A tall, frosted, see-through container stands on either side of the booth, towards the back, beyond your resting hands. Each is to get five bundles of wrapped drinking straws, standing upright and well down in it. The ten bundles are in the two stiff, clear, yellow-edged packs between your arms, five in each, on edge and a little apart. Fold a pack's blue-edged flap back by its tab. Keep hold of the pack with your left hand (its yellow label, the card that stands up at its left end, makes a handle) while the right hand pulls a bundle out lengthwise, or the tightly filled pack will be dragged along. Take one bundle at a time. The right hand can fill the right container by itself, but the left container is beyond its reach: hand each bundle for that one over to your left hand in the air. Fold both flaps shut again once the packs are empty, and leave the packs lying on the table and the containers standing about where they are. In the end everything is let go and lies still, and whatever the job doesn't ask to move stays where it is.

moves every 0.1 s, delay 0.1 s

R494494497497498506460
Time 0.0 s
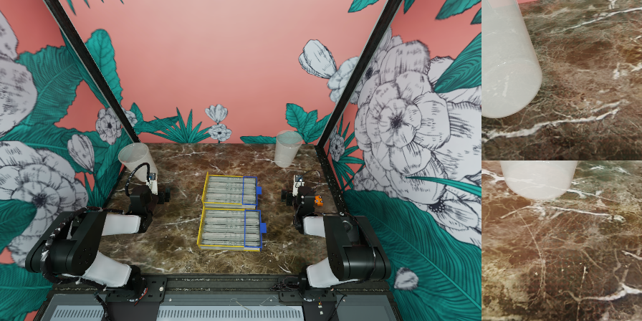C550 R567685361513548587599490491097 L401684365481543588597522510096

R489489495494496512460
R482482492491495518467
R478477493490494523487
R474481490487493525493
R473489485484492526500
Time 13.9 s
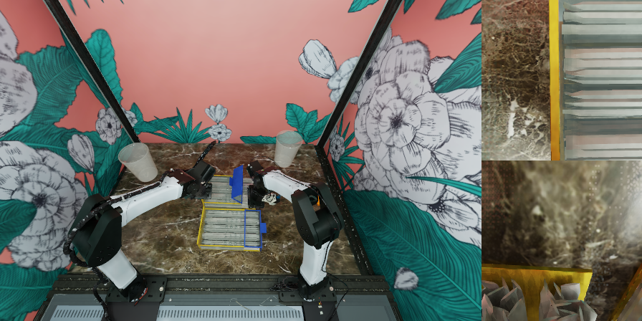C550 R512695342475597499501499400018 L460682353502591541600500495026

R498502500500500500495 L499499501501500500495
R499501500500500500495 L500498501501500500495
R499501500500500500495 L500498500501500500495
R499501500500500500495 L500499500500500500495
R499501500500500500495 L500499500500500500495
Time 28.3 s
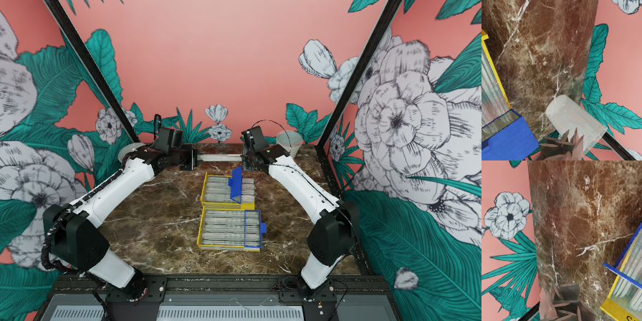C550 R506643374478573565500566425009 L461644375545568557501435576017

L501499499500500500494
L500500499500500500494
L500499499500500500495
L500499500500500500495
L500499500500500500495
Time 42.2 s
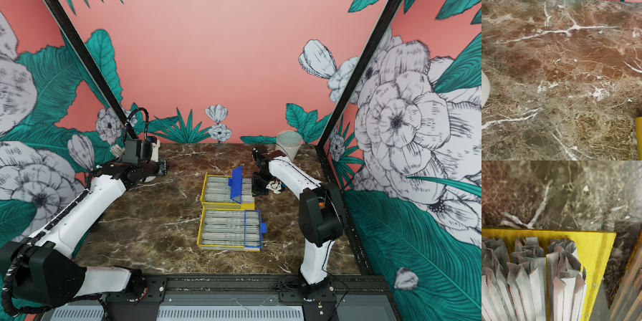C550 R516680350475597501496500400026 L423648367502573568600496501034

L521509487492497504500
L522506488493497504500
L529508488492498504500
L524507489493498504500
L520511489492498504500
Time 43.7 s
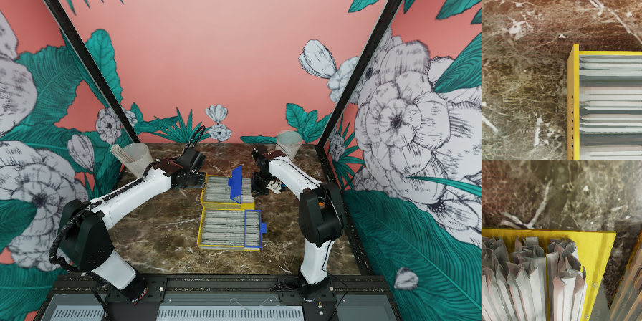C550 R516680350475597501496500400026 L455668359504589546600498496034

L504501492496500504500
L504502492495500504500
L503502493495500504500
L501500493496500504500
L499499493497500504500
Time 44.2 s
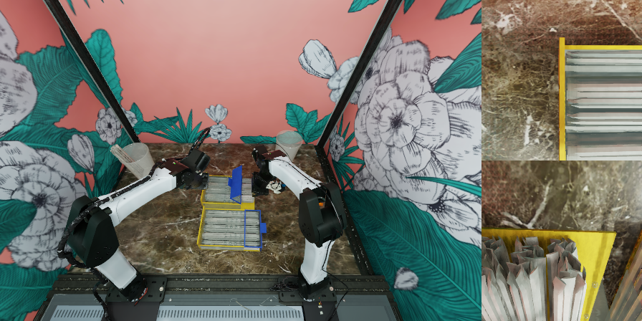C550 R516680350475597501496500400026 L458671359503590544600498496034

L498497493497500503500
L497496494497500503500
L496496494497500503500
L496496494497500504500
L496497494498500504500
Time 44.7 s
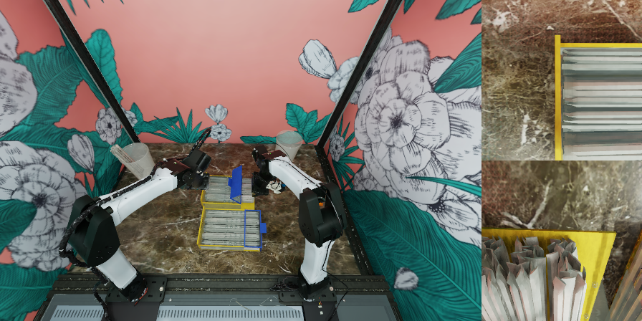C550 R516680350475597501496500400026 L459670358504590543600498495034

L496497494498500503500
L495500495498500503500
L496499497
L497498499
L498498501
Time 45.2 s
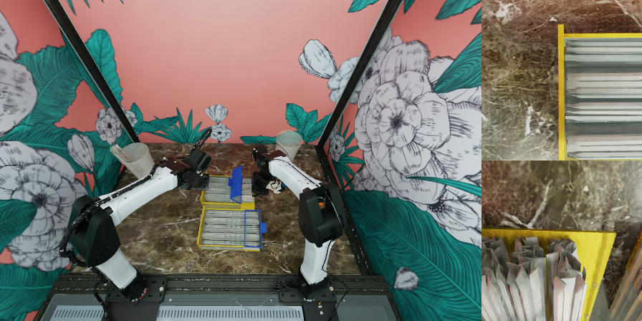C550 R516680350475597501496500400026 L458670357502591541600500495034

hold
hold
hold
hold
R501500499501500503500
R502500499502499506500
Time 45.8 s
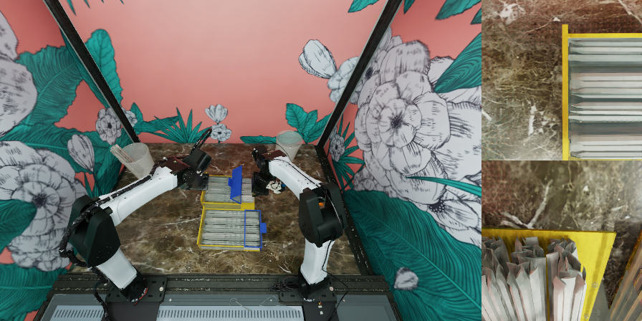C550 R516680350475597501496500400026 L457670357501591541600501496034

R502501497502498508500
R499496499503498510500
R493496503504499509500 L500511501
R487499503504499507500 L500523502
R484508504504499505500 L500528502
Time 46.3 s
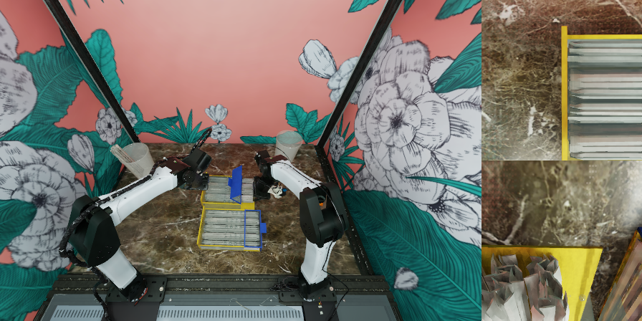C550 R517685347471596497497497400026 L458670357501591542600500496034

R485514504503500504500 L498530500
R485517503502500504500 L499525501
R487518504501501503500 L499521502
R489517502500501503500 L498518501
R491515501 L497518499
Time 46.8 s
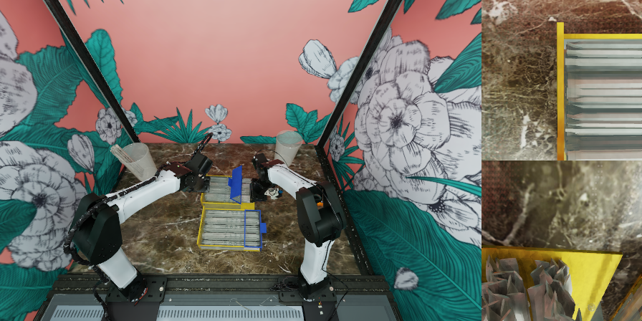C550 R513690348469595501499500400026 L458676358502591542600500496034

R492512500 L497518498
R492512499 L496519497
R492512498 L496519497
R493511498 L496519497
R494508498 L496516497
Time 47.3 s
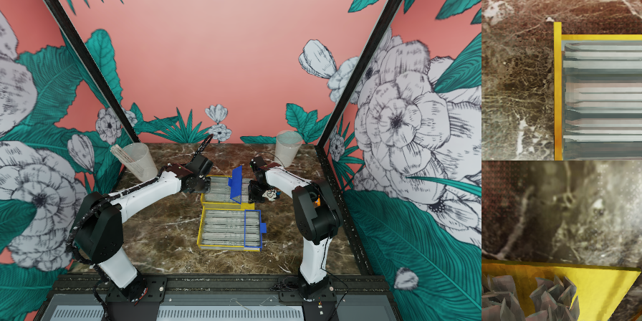C550 R512694349468595502499502400026 L459678359502590543600500496034

R495505498 L496514496
R496503498498501502495 L496513496498500502495
R496502498498501502495 L496513495498500502495
R496502498498501502495 L495513496498500502495
R497502497498501501495 L495511496498500502495
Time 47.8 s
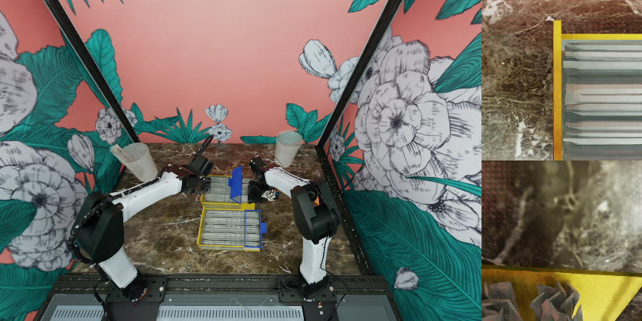C550 R511695349468595502498502400021 L458680359502590543600500496030

R497502497498500501495 L497507498499500501495
R497502496498500501495 L500502500500501500495
R498501496498500501495 L500500500500501500495
R498501497498500501495 L500500500500500500495
R498501497498499501495 L500500500500500500495
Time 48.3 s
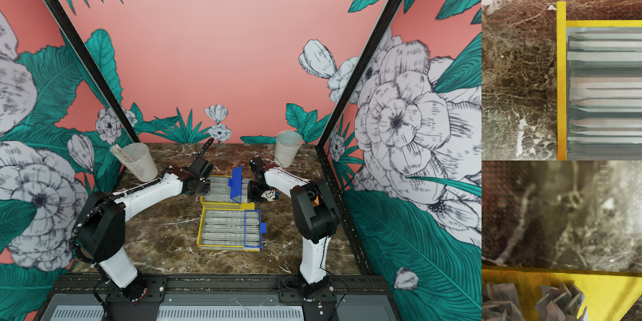C550 R511695349468595502497502400014 L458682358501591542600501495022

R498501497499499501495 L500500500500500500495
R499501497499499500495 L500500500500500500495
R499501498499499500495 L500500500499500500495
R500501498499499500495 L500500500499500500495
R500501497499499500495 L500500500500500500495
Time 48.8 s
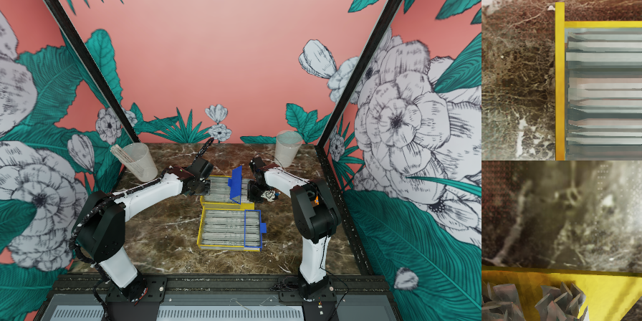C550 R510695349467594502497501400008 L458682358501591542600501495012

R500501498499500500495 L500499500500500500495
R500501498499500500507 L500499500500500500495
R500501498 L500499500500500500495
R501501498 L500499500500500500495
hold
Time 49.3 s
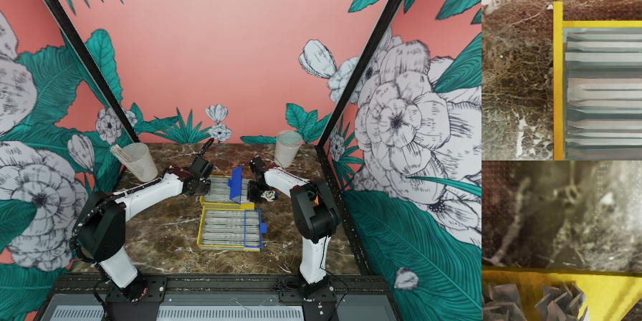C550 R510695349466594502497501400008 L458682358501591541600501495004

R501500498
R502499498499502496500 L500499500500500500507
R503497498499504492500 L500498500
R503497498499503493500
R504498499500503493500
R505499500500501495500
R505499501501501495500
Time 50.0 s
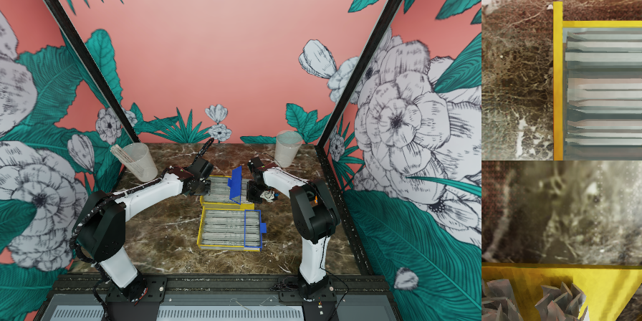C550 R510695348469595501495500400008 L458682358501591541600501495005

R505499501501501495500
R505499501501501495500
R505499501501500496500
R505499501501500497500
R504499501
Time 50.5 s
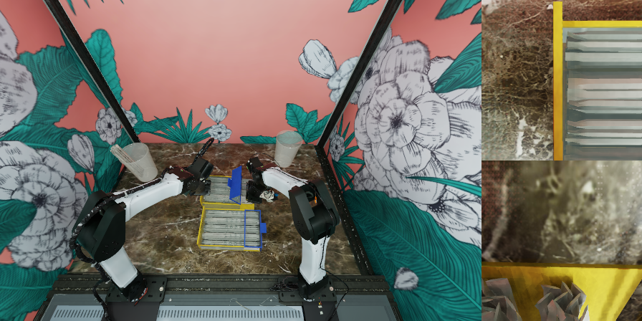C550 R510695348471596502494500400008 L458682358501591541600501495005

R504499501
R503499502
R503499502
R503499502
R503499502
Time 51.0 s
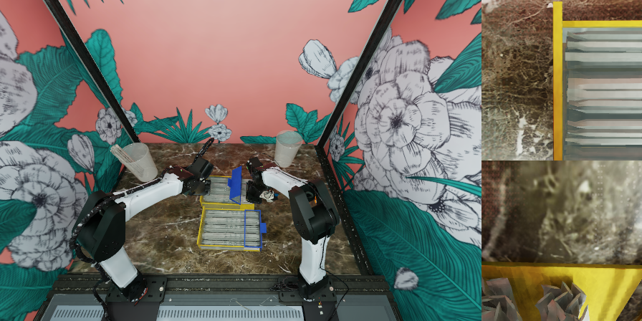C550 R510695348471596501494500400008 L458682357501591541600501495005

R503499502
R503499502
R502499502
R502499502
R502499501
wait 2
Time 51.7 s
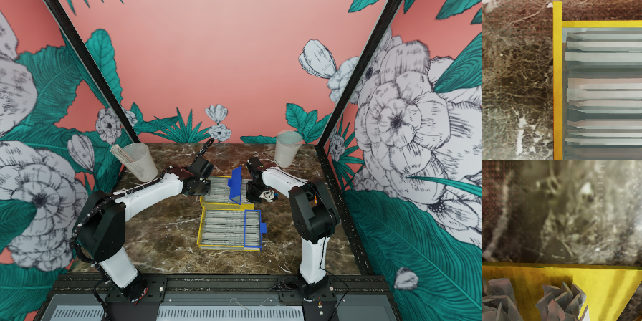C550 R510695348472596501495500400008 L458682357501591541600501495005

R508497499
R516495497
R526493495500501499500
R534491492 L501499501
R541491492
R544491494500502498500 L496499503
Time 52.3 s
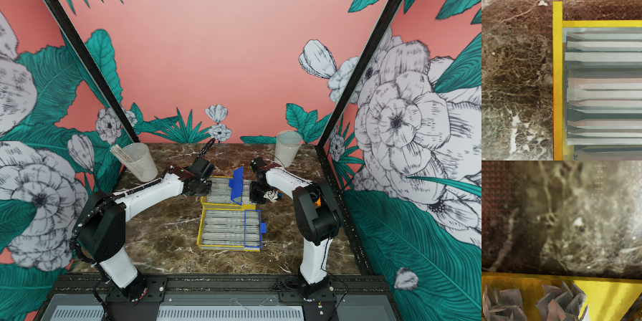C550 R516694347472596501497500400008 L460682356504592540600499492005

R546492496500502498500 L496497504502497501500
R548493497500503498500 L497495505502496501500
R550493497500503497500 L496496505502497502500
R551494497500503497500 L496496505502497502500
R551495498501503496500 L494498504502496502500
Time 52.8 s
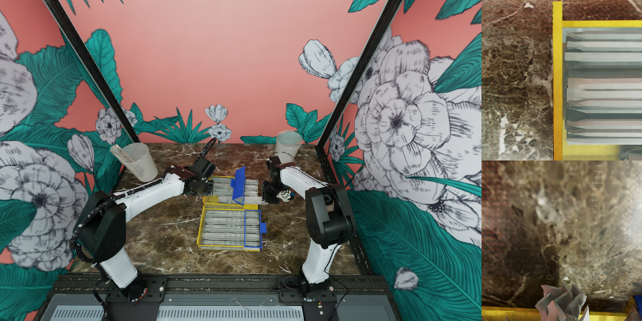C550 R529691346472596500497500400008 L462681357506591541600497491005

R551496498501503496500 L494499503501496502500
R552494500502503496500 L493500502501496503500
R552492503503503495500 L492500501500496503500
R552492504504502495500 L491501502501496503500
R550491505505502495500 L490502504501496503500
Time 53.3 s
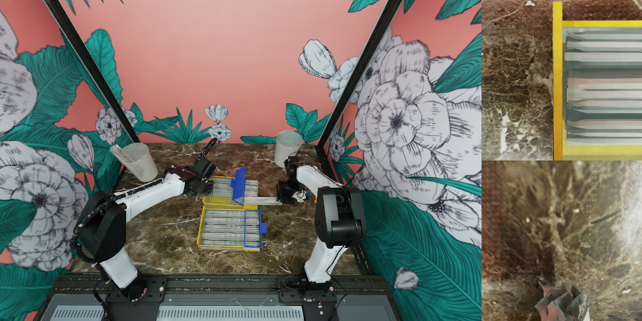C550 R547691344473596498495496400008 L461682356503592540600500492005

R548493507505500496500 L494501505502497501500
R543493508506499498500 L498501505502497500500
R527493512507498500500 L502501503
R513494514508498501500 L503501501
R503495516508499501500 L504501501
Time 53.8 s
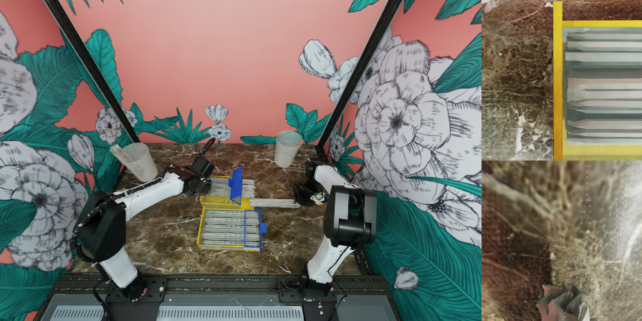C550 R564690341479598495493494400008 L458682357501591540600502494005

R500496517508500502500 L504501501
R502481518511500503500 L504501501501499499540
R503466520515500504500 L504501501501499499540
R503462521516501504500 L505502499499501498524
R501452526520501504500 L502481491498497492500
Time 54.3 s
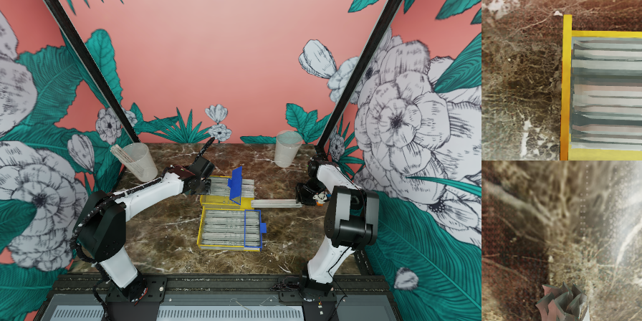C550 R566688341479598496497495400008 L458681358498590543600503497043

R497447530523500505500 L498459485498493488500
R494443535525500506500 L495448485497489483500
R492441538526500506500 L491441490498486479500
R492440540527499506500 L487449492496484478507
R491439540527499506500 L487461490493484479507
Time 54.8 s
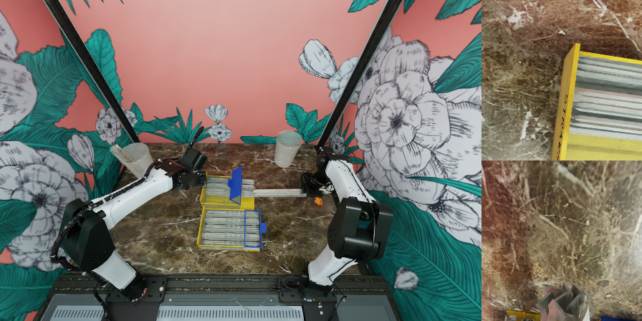C550 R567670348479597515498515401008 L454664359507588546598486513048

R486438541528498507500 L490466489491485479506
R481436543530498507500 L492464489492486478500
R473438542530498507500 L492460490493486477505
R466440541530498507500 L492458489494486476500
R458448540528499507500 L494458489495486476500
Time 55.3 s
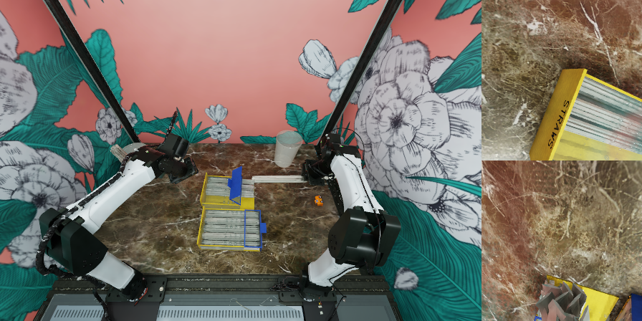C550 R563655356477592532501533405008 L448651361516588545586465536056

R455455538526500507500 L496460489495486476500
R452461537524501507500 L499463489494487477505
R452465535523502506500 L502466490494487477505
R466470531521503506500 L505476489495492482500
R465472528520503506500 L508478491496491481500
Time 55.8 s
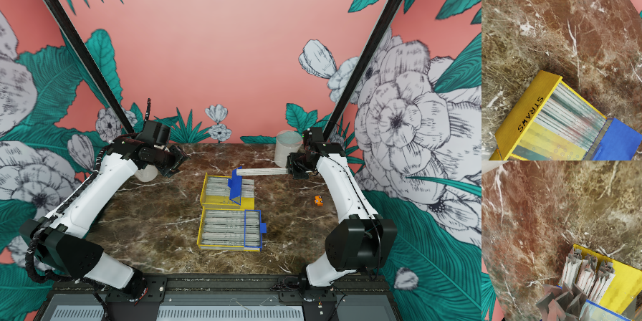C550 R547650361474588540504543410008 L445639362525584547568450553061

R462473528520503507500 L510476493497490480500
R469473527519503507500 L509476494499493483500
R461474527518502507500 L513477494499492482500
R459476529518503507500 L517480493499491481500
R467477528517503507500 L517483494499493483500
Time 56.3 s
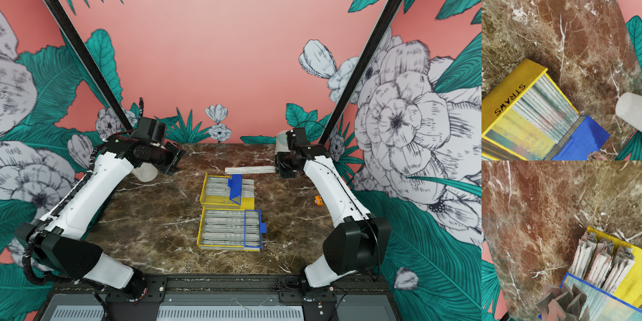C550 R536650363475586545504547412008 L446636362531582548550443565061

R460475529518502509500 L520485496500492483500
R458474531518502509500 L523487497499490482500
R463476530517502509500 L522490496500493484500
R458477529516501509500 L523493497499492484500
R461475529516502509500 L523494497498493484500
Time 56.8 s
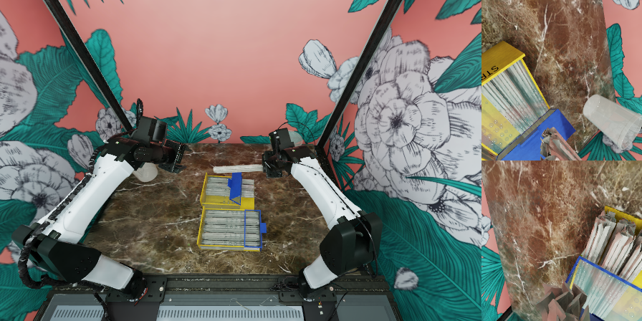C550 R524649365475583549506552415008 L451632363536577553530437572061

R462473529516503509500 L525494497498493484500
R468471527516502510500 L519494496499496487500
R471469527516502511500 L516496496499497489500
R473468527516502511500 L513495496500497490500
R471469527516502511500 L514494495500498491500
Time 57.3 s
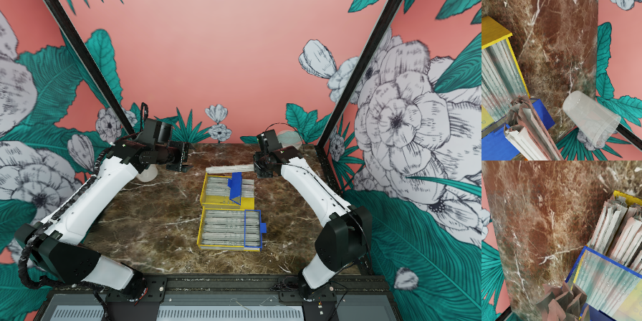C550 R517651366476583551506553416008 L456632364540573555513436576061

R470469526516501511500 L513494495500498492500
R472470526516501511500 L512493495501499492500
R474469526515501511500 L511495495501499493500
R474468526515501511500 L511495494501500493500
R473468525515501511500 L511495494501500493500
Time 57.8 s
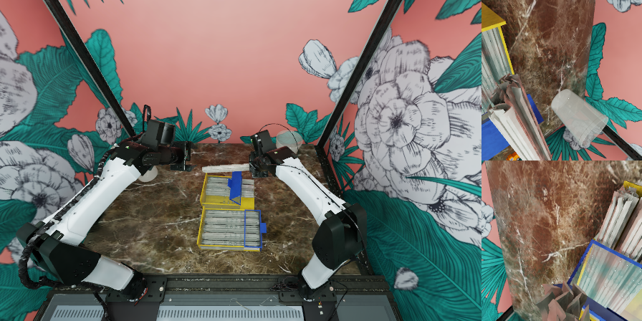C550 R512651367477582553506555417008 L459632365541571557503436577061

R475469524515501511500 L510494493501501494500
R478470523514501512500 L509494493501502495500
R481469523514501512500 L508494492502503497500
R482469523514500512500 L507494492502504497500
R482469522514500512500 L506494492502504497500
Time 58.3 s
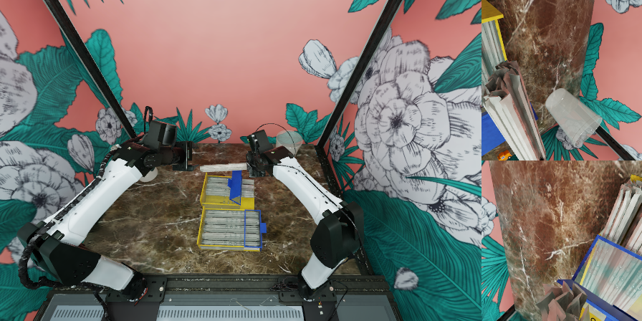C550 R511650368477581554506556418008 L460632365541570558499436577061

R482470522514500511500 L506495492501504497500
R483471521513500511500 L506495493501504498500
R484474518511499509500 L506497495501504498500
R487480514509499508500 L504500497500503499500
R490486510507499506500 L502501499
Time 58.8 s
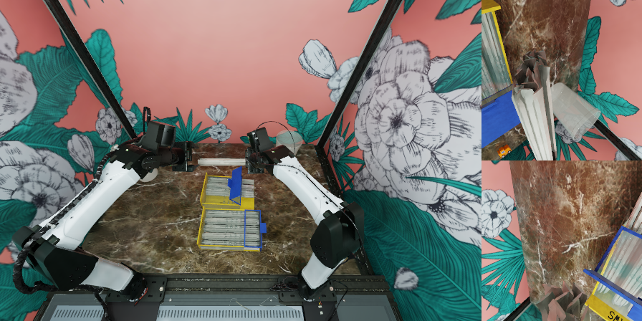C550 R508645372473575560501563422008 L461630363544568558499435576061

R493492507505499504500
R496496504503499502500
R499499502
hold
R501502499
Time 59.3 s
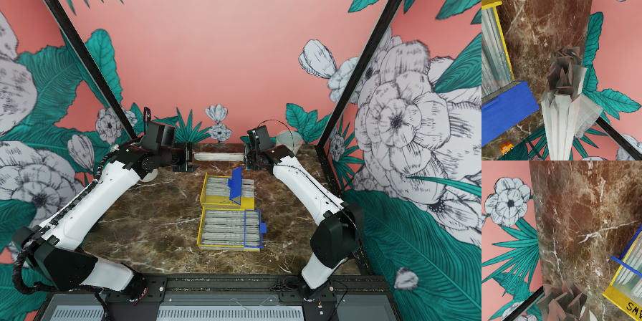C550 R506642374469571563499566425008 L461630363545568558500435576061

R502503499
R502503499
R502503499
R501503499
R501503499
R502503499
R501503499
R501503499 L499512509
R501502499 L499521516
R501502499 L499528520499501500500
R501502499 L500532521498501500495
R501502499 L500529518499501500495
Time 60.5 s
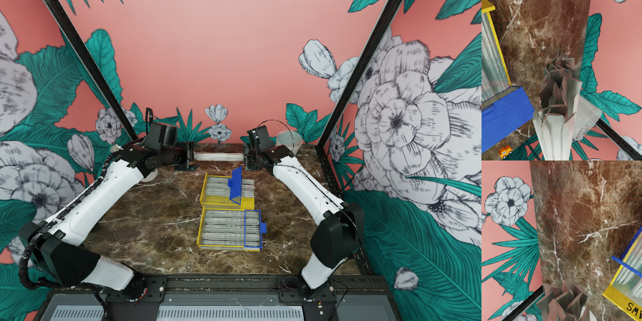C550 R506642374469571563500566425008 L461635368544569557501436576059

R501501499 L502523515500501499494
L502518512501500499494
L501516510500500499494
L500516509500500500494
L500517508499500500494
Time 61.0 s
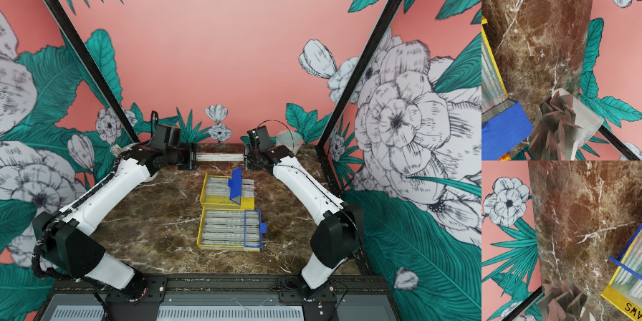C550 R506643374469572563500566425008 L462639372545568558501434575049

L499519508499500500494
L499520508498500500494
L499518506498500500494
L499515504498500500494
L499512502499500500494
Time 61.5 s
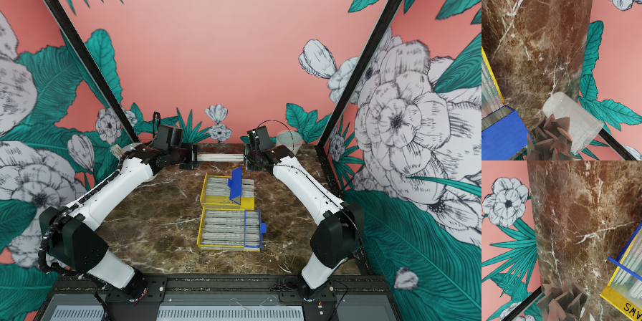C550 R506643374469572563500566425008 L462641374545568558501434576038

L499511501499500500494
L498512501498500500494
L498512500498500500494
L499510500498500500494
L500508500499500500494
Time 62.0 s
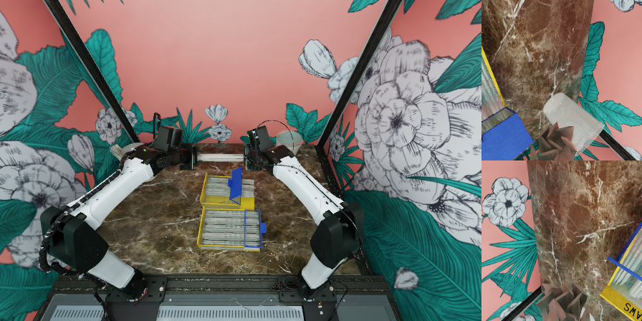C550 R506643374469572563500566425008 L461643374545568558500435576028

L500504501500500500494
L500501500500500500494
L500499500500500500494
L500499500500500500494
L500500500500500500494
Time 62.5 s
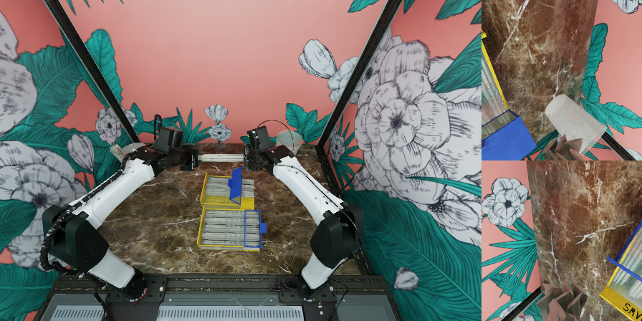C550 R506643374470572562500566425008 L462644374545568558500435576018

L500500500500500500494
L500500499499500500494
L500500500499500500495
L500500500499500500495
L500500499500500500495
